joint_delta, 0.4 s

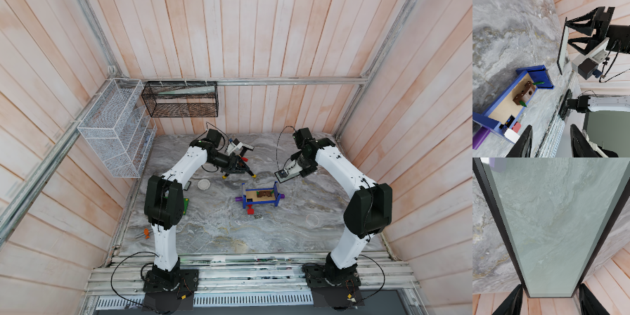R joints 14 103 92 -60 11 -102, 402 -237 154, 34 -10 -94, 86 43 27, 55. L joints -20 115 100 -52 60 -9, 369 15 197, -12 -88 -46, -34 -40 85, 38. Camera -117 59 880, 63 -1 -78, -2 -100 0

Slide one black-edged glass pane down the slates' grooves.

R590453484528503522486 L498503497495512496499
